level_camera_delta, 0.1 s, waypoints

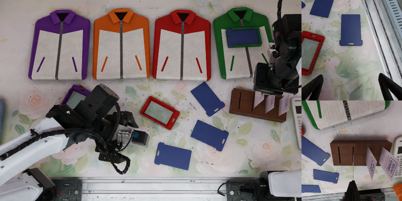R 301 742 264, 1 100 -1, 98 -1 -20, 0. L -67 798 131, 58 80 -14, -23 -1 -97, 89. Camera 872, -1 95 30, 100 1 0

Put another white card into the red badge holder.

R479466493510491508499 L501500501500500500501
